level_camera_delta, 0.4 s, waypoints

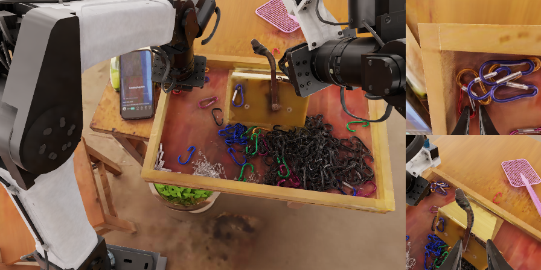R 118 395 299, -32 74 60, 90 4 43, 31. L -90 539 354, -11 98 17, 99 13 -10, 14. Camera 554, -7 92 40, 100 8 0

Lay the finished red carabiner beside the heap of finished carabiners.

R494507504502496502501 L499509499498500501501
